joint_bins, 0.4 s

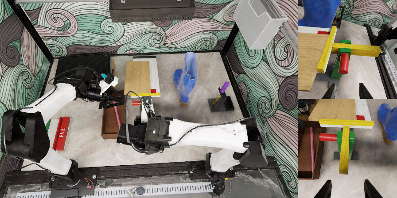R joints 79 87 77 -67 46 72, 173 -32 219, 74 1 -67, 2 -100 2, 45. L joints -14 93 65 -43 67 51, 279 79 197, -8 -93 -36, -96 -3 29, 32. Camera -124 -23 853, 52 -2 -85, -5 -100 -1

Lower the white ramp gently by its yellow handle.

128 128 128 128 128 128 123 122 119 122 134 120 141 84
